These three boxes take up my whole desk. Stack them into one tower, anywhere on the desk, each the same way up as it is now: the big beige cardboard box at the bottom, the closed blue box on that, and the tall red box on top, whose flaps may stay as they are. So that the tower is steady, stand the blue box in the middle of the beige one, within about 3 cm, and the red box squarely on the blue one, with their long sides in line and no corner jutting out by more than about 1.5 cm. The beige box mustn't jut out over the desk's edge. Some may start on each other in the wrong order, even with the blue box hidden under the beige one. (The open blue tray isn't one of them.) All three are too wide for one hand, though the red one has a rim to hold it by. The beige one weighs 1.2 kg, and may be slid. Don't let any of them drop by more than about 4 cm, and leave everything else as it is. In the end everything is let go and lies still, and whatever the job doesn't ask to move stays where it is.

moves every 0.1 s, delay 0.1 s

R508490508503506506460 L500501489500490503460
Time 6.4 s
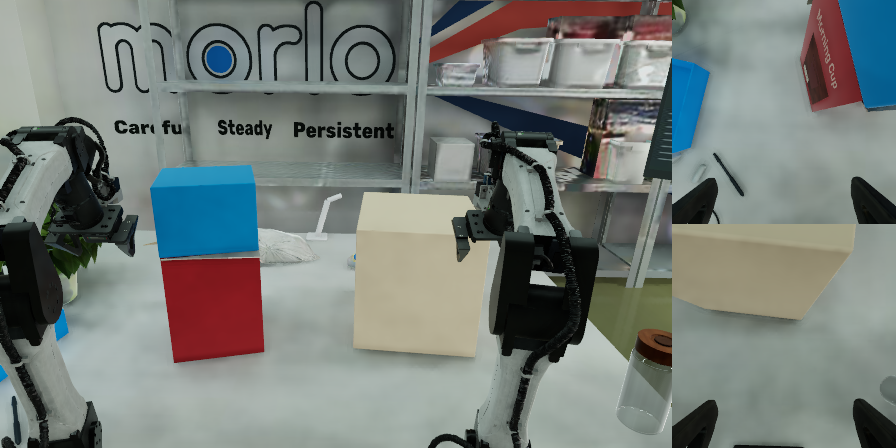C520 R570585444500588548600500501094 L393587447499588547600501500094

R516480516506512511460 L500501478499481505460
R527472528508516522460 L507505464503472509460
R529469534510517531460 L511503454509465512460
R531476540511513539460 L521515462519468514460
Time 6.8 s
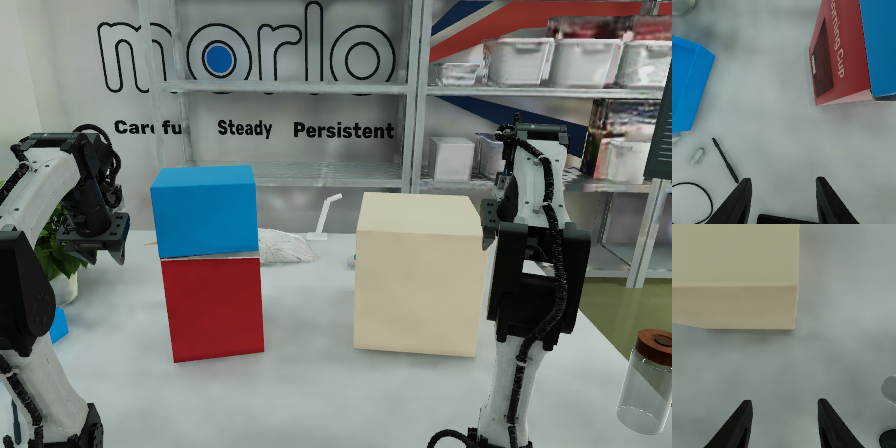C520 R579581449499585553599509488036 L397590441489589545599506512036

R528483544511508543475 L525523477527472514474
R526491551513503544492 L528533500532480512492
R525495556514501543500 L529531520536485509500
R520502560514499541500 L531528531539490506500
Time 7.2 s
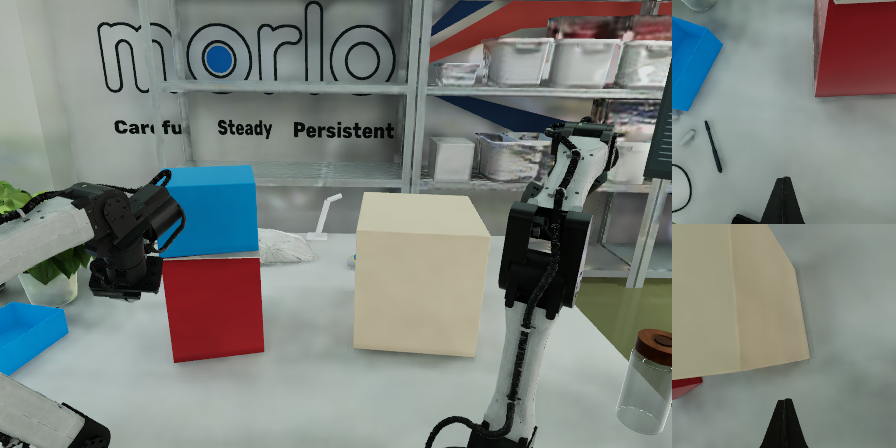C520 R596580463479575563586545476000 L411604431473578556596518522000

R519504565515499537500 L535525534541494503500
R511511567514498534500 L537527535540496501500
R506516568512498531500 L537530536539497500500
R496522565509496529500 L531533540538495499500
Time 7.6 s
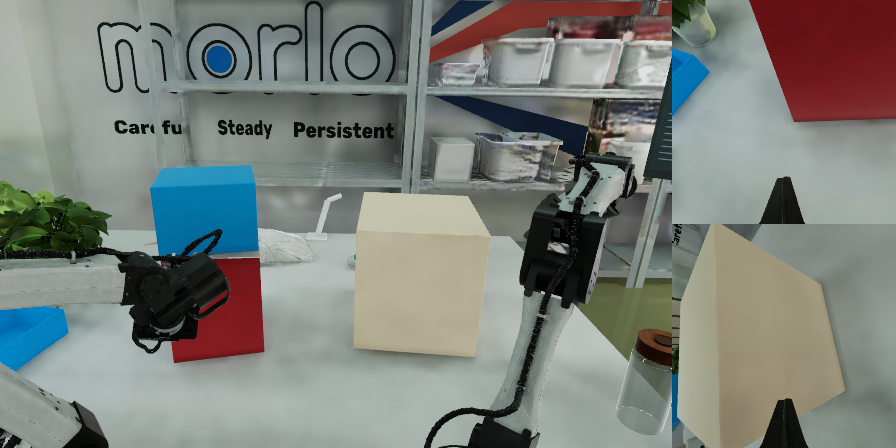C520 R606591484455556569562576478000 L424623438468554578595519525000

R488525565508495527500 L527533542539494498500
R473531558506492527500 L523527550536494496500
R466534551505491527500 L522521557535496494500
R466532536504490526500 L522512558532499493500
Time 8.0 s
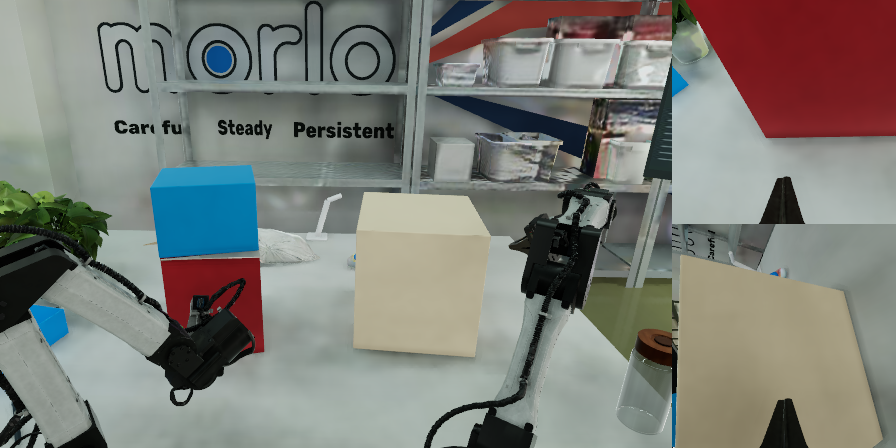C520 R603603500443544569545587481000 L430639446467537587594517529000

R469533524503490524500 L520509556528501494500
R480520513503493518500 L515501543523501495500
R489507507503495512500 L510492530519501495500
R494496505504496508500 L507483518515501494500
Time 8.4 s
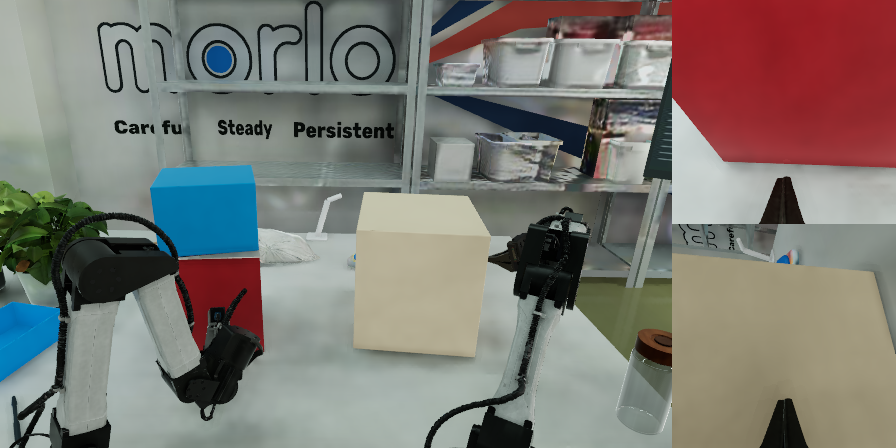C520 R596614508432532566528594483000 L435649459467523592594512531000

R495495503504496506500 L507475510512501493500
R495497503503497505500 L504483505508501496500
R495498502502497505500 L501489503505500498500
R496499502502497504500 L500493502503500499500
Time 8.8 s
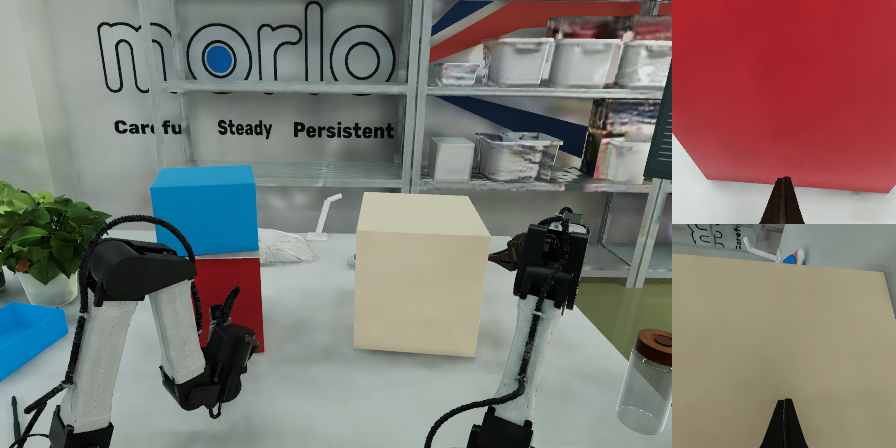C520 R595613508431529566527595486000 L437644461470517594595504530000

R496501501501498503500 L499497501
R497500501
R498496501 L498501500
R498496500
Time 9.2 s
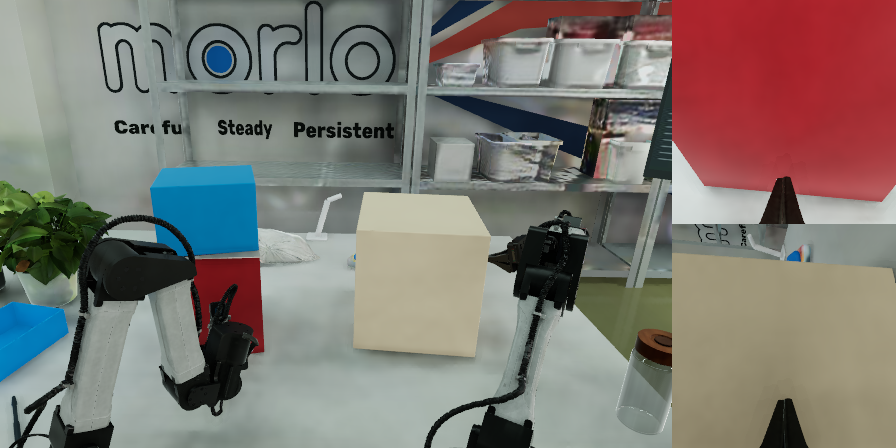C520 R595614509428526565524596487000 L437642462470515594595502530000

R499497499 L499502499
R500498499
R500498499
R500498499
R500498499
R500498499
R500498499
R500498499 L498501505
R500498499 L496501510
R500498499 L495501515
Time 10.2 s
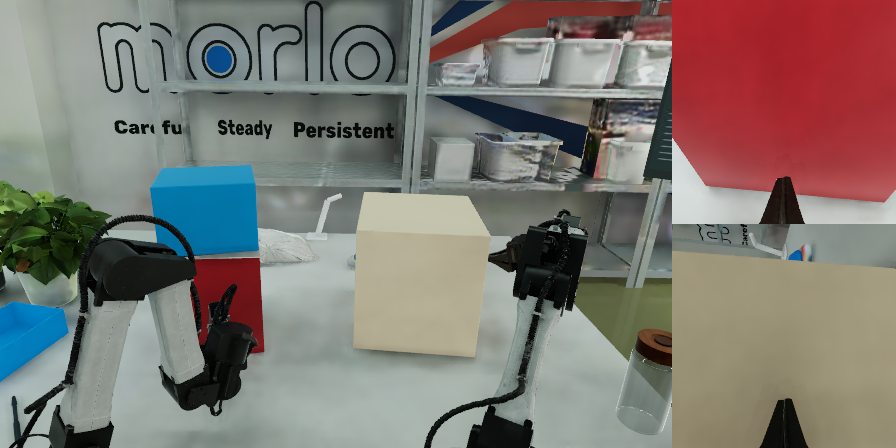C520 R594614509428526565524596488000 L436643462469515594595503531000

L498500518
L503497517
L506493516503502498500
L504491521503502497500
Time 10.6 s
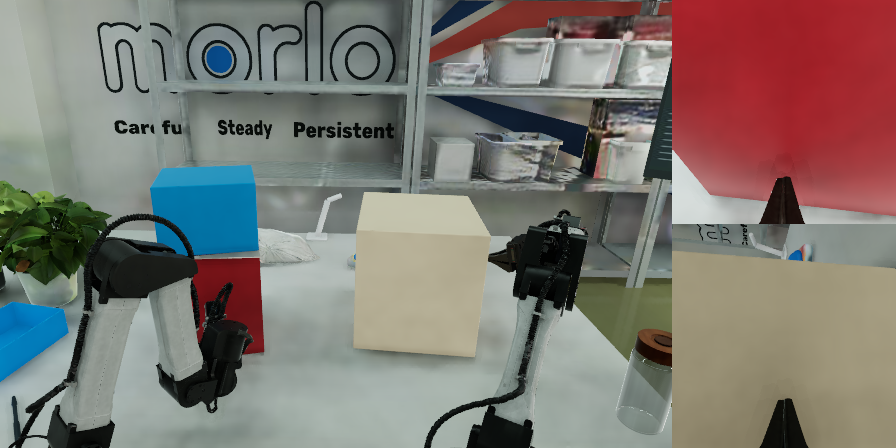C520 R594614509428526565524596488000 L433644465467517593595505532000

R500498499 L501492527503501497500
R500498499 L500492533503501497500
R500497499 L500492536503501498500
R500497500 L500492536503502498500
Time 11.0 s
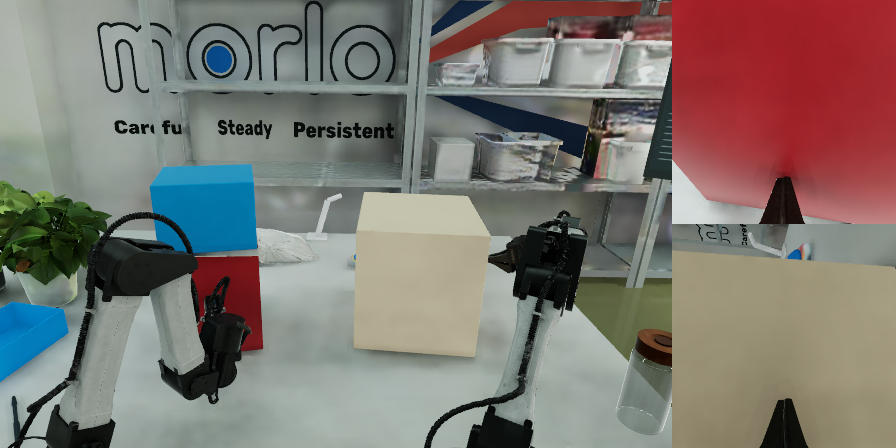C520 R594614509428526565523596487000 L431644471466516593594504534000

R501496500 L501493536503503498500
R501497500 L501493535503504499500
R501498500 L502494534503504499500
L504493525503504499500
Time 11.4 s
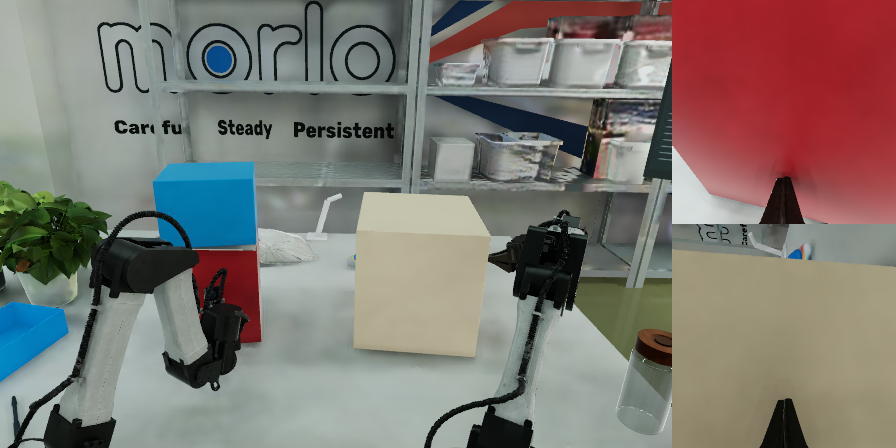C520 R594614509428526565524596487000 L429644480466516592594503534000

L507492518503504498500
L513494499502504499500
L517495485502504499500
L530489477501507501500
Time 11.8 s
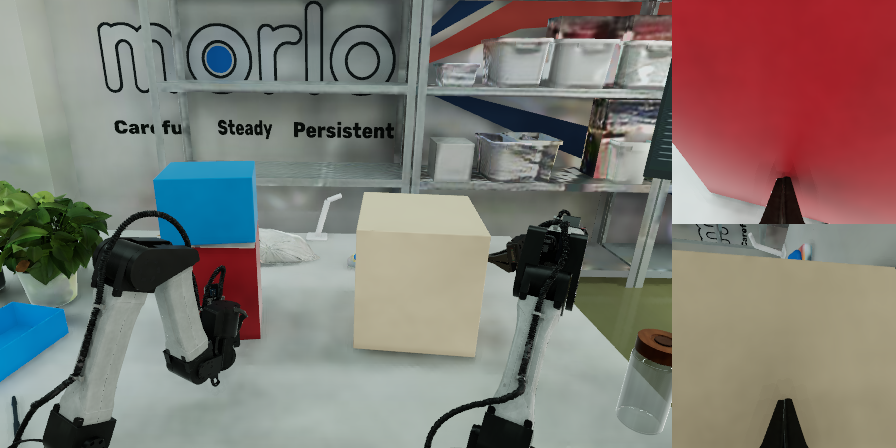C520 R594614509428526565524596487000 L429645481467517593594504533000

L540481472502510503500
L553462478505513504500
L558453482505514507500
L563451486505515509500
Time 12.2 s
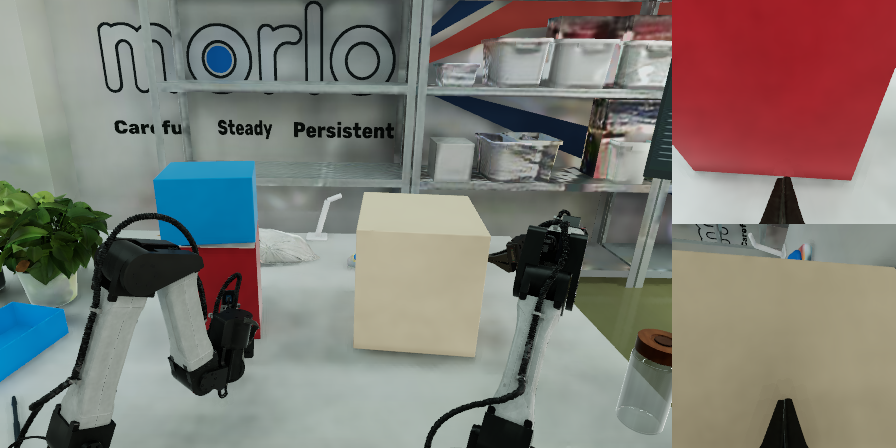C520 R594614509428526565524596487000 L445640472482515597598508517000

L566452490505516510500
L569452503507519508500
L570453512508522506500
L569458529509528499500
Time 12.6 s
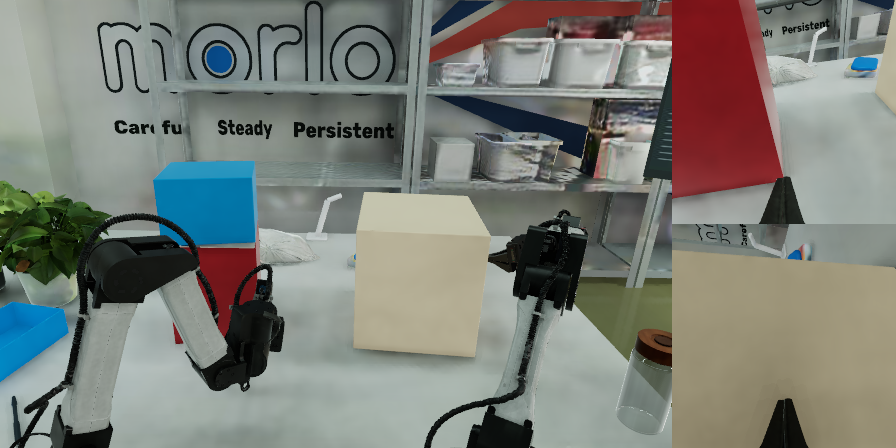C520 R594614509428526565524596487000 L463630470497509600599514502000

L571464540509533494500
L570475548508538490500
L565482552507541487500
L562480548507544484500
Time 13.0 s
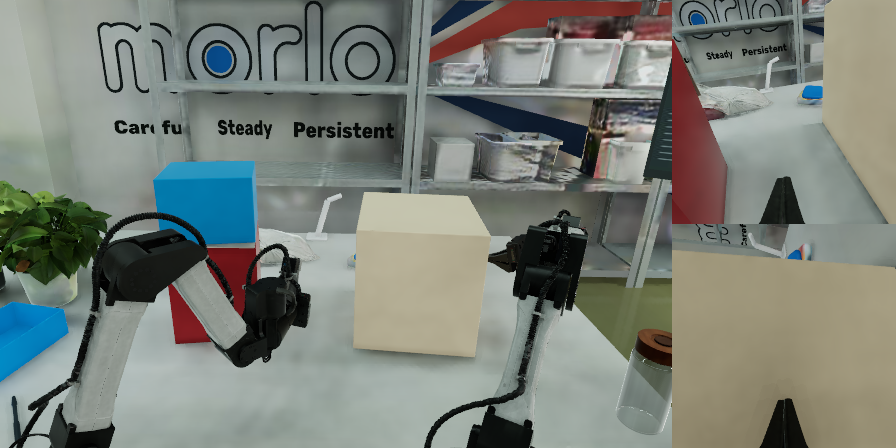C520 R594614509428526565524596487000 L483622485528501596596508472000

L562475542508546480500
L560472534508548480500
L556472528509549481500
L548475519509548484500
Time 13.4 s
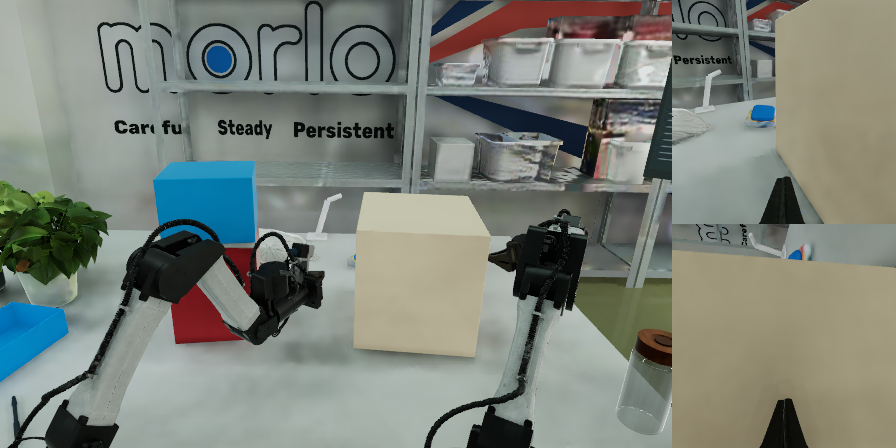C520 R594614509428526565524596487000 L495620500557492582582496442000

L540478511509545487500
L528482499507534491500
L520485490505523494500
L514486486504514496500
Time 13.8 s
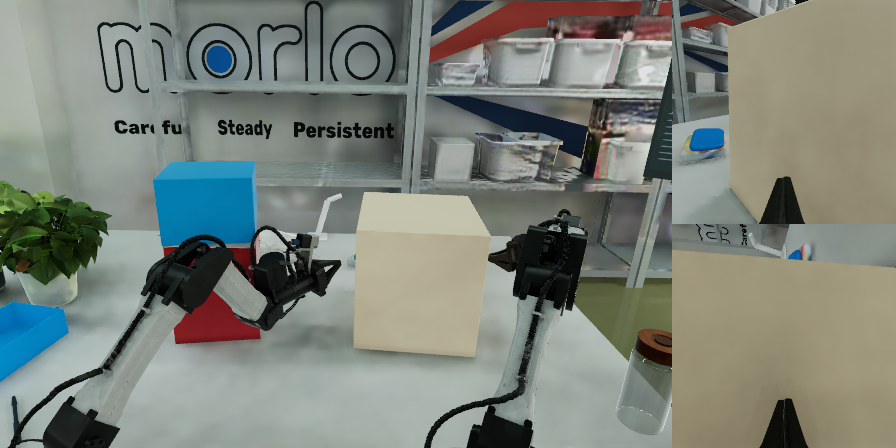C520 R594614509428526565524596487000 L504618507581481556555490417000

L510485490505509497500
L508486494505506497500
L507486496505504497500
L505488498504503497500
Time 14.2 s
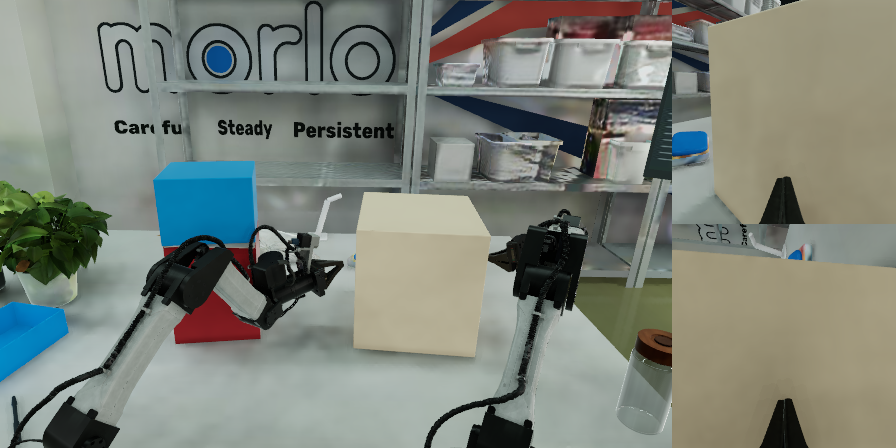C520 R594614509428526565524596488000 L506616505584478550549491413000

L503495498
L502500499
L502503499
L501502500
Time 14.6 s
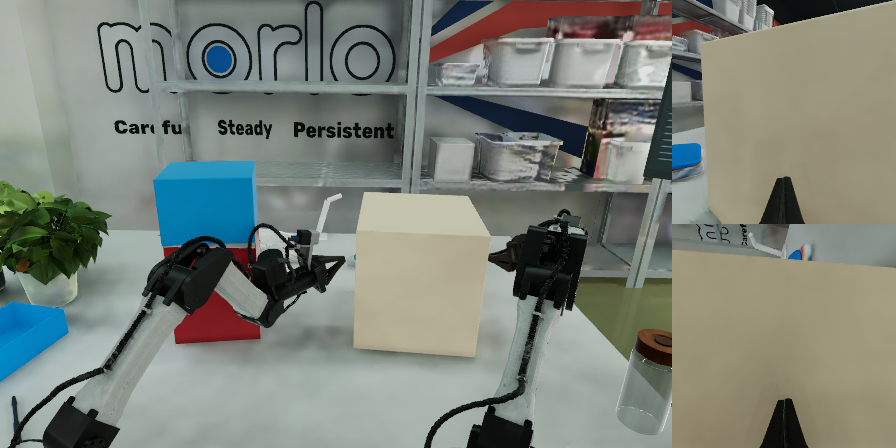C520 R594614509428526565524596488000 L506614505585476548547492412000

hold
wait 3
R492497495 L508497498
R484493490 L515493495
R479494491 L519494495
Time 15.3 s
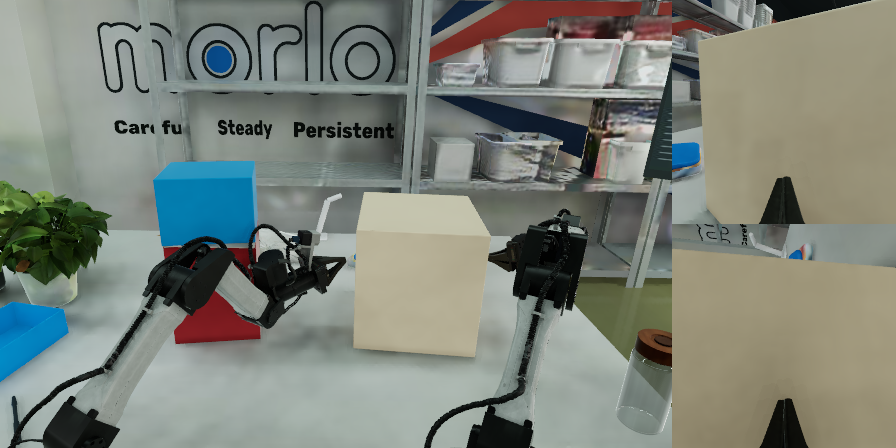C520 R593613507429526565524596487000 L508613503585475546546492411000

R478497498 L519497498
R474503504500499501500 L520502497498500502500
R471510505498497503500 L521508494497501503500
R470510504497496504500 L525513488496504504500
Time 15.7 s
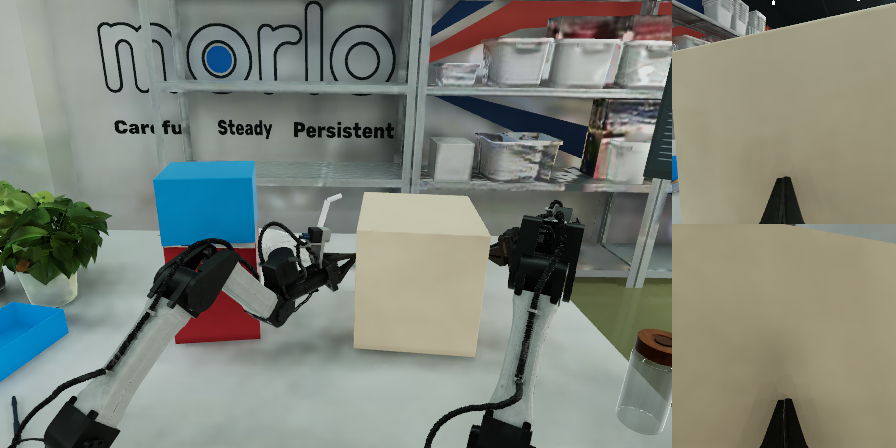C520 R587609506428526565525596490000 L514610501585472544544493410000

R464509502497493505500 L533514480496507505500
R460508495496490504500 L530514472497510506500
R455507487494488503500 L527513464497512507500
R451506480492486502500 L524513456498514507500
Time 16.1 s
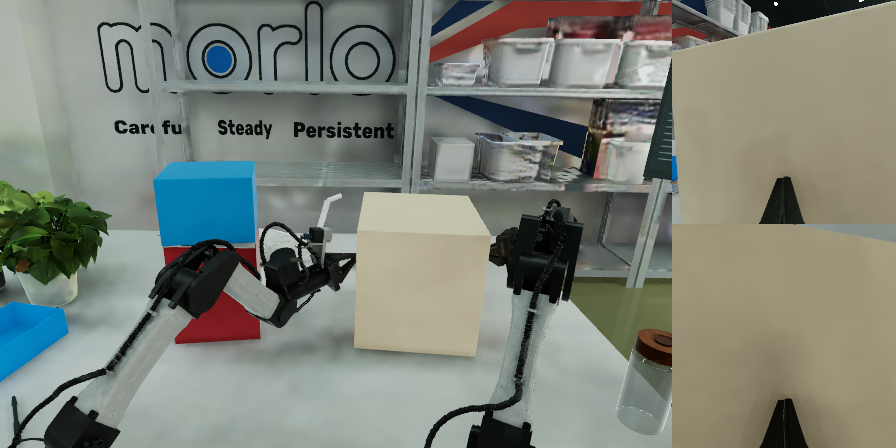C520 R587609507429526566526596490000 L514610501585472545545492411000

R447505474489484503500 L522513449498516508500
R445505470487483504500 L520511445498517509500
R444504467487482505500 L519506444499518509500
R444504467487483506500 L518503443500518508500
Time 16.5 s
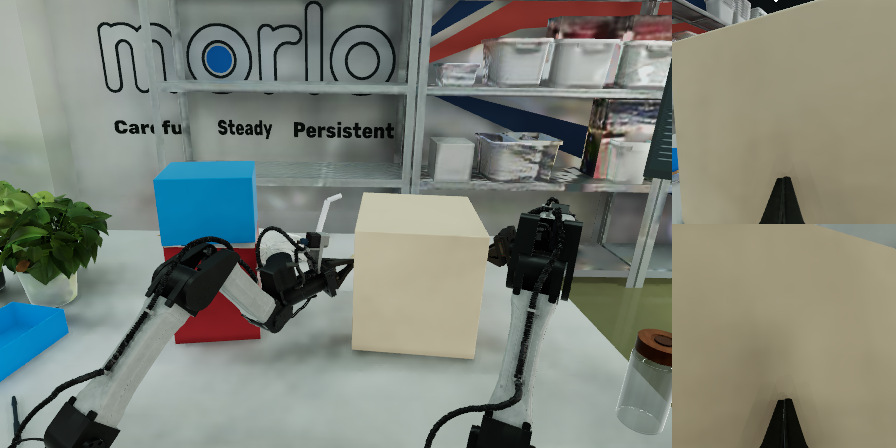C520 R585609502430536561537592488000 L512613496586475545544491411000

R444504467487483507500 L517501443501519508500
R444504467487484507500 L515499443501519508500
R444503466487485507500 L514498443501519508500
R445502464487486507500 L512496443502519508500
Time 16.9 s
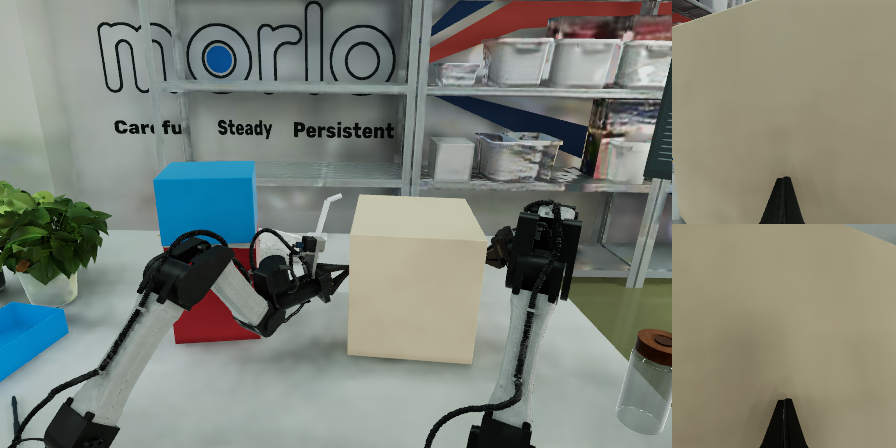C520 R582609497429542556543589488000 L509614491588479543542491410000

R444502463487487509500 L511495443502519508500
R444502462487488511500 L509494443502519508500
R444502461487489512500 L508493444502518508500
R445502462488489513500 L507492444502518508500
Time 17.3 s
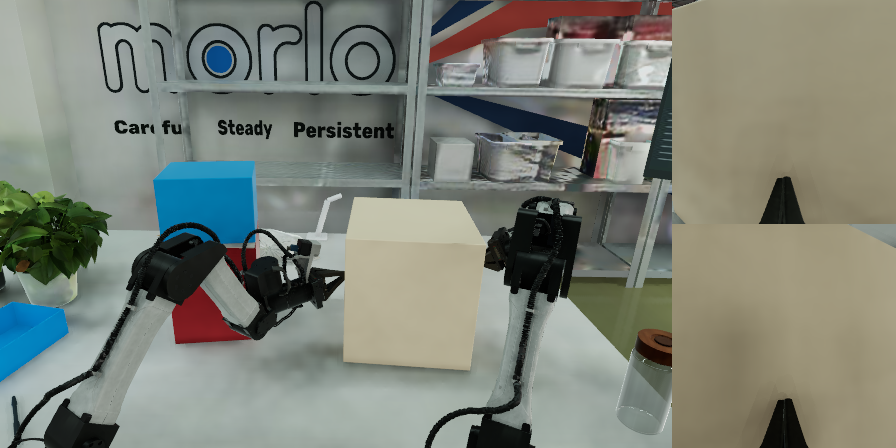C520 R579609491429548552548587487000 L506615484590483539539492408000

R445501462489490514500 L506490445502518509500
R446501463489490514500 L505489445503517508500
R446500463490490515500 L504489445503517508500
R447500464491490515500 L504488445503517507500
